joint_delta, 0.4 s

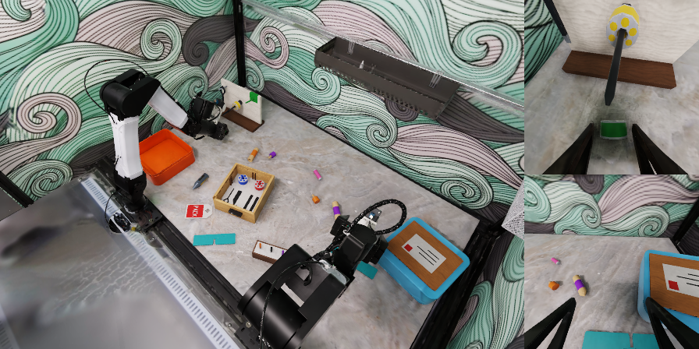R joints -1 84 22 38 -9 -1, 381 -288 114, 91 13 -39, 13 -99 -4, 95. L joints 10 109 45 22 -5 -5, 437 384 27, 72 20 -67, 26 -96 0, 53. Camera -96 -360 821, 46 44 -77, 69 -72 0

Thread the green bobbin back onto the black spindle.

L501512495518502503501
